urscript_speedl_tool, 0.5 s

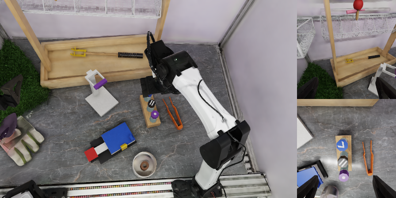R 109 670 360, -5 98 20, 98 0 22, 90. L -359 519 299, 19 17 97, 98 1 -19, 90. Camera 865, 10 90 43, 99 -11 0

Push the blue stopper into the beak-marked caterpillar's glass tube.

halt
